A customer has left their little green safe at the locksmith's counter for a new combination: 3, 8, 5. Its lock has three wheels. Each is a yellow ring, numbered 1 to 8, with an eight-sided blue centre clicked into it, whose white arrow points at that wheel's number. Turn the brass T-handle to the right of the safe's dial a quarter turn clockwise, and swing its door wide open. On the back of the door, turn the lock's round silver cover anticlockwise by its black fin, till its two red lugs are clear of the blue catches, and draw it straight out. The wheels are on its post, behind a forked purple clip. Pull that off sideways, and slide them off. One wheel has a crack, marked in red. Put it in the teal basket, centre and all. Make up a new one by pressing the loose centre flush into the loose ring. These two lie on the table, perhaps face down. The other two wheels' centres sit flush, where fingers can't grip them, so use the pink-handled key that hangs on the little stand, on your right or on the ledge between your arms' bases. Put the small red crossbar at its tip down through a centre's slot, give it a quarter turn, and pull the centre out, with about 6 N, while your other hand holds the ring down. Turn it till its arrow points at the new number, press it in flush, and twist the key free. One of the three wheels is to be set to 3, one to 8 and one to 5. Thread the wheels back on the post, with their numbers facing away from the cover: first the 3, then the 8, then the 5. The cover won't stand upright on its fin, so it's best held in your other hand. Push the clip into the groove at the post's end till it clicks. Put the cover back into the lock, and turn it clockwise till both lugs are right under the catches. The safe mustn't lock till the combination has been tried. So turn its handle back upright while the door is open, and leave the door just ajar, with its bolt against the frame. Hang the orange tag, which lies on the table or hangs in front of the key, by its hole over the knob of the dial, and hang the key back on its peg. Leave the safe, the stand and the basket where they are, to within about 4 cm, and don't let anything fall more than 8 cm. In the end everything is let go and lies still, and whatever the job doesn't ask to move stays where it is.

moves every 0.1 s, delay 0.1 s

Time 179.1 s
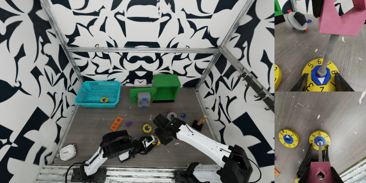C549 R541692313491599514556516419034 L538712316587523543544500410048

R503502497498500498490 L481552491490500518500
R502503498498500498490 L480552491490499518500
R501505500498500498490 L480552492490499518500
R499505503496500496490 L480552492490499518500
R497505505494500495490 L481552491490500518500
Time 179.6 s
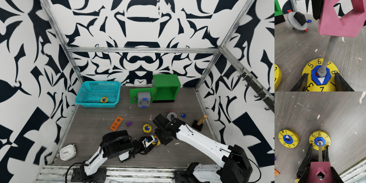C549 R541693313492599513556516418034 L538712316587523543544500410048

R496502506493500494490 L480552491490500518500
R496502507492500495490 L480552491490500518500
R497503507493500496490 L480552491490499518500
R496503507493500496490 L480552492491499518500
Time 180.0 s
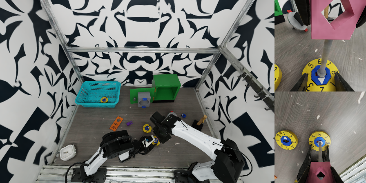C549 R539692315497600507556507418034 L538712316587523543544500410048

R495503508493499496490 L480552492491499518500
R495503508494499497490 L481552491490500518500
R496503506495499498490 L481552491490500518500
R497503505 L480552491490500518500
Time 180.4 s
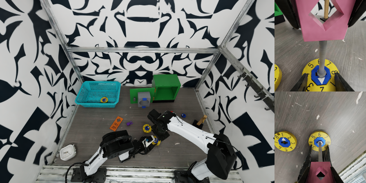C549 R539692316501600502556501417034 L538712316587523543544500410048

R498503505 L480552491490499518500
R498503504 L480553492490499518500
R498503504 L480552492490499518500
R498503504 L480552491490500518500
R498503504 L480552491490500518500
R498503504 L480553491490500518500
R498503504498480500490 L480552492490499518500
R498503504498460500490 L480552492491499518500
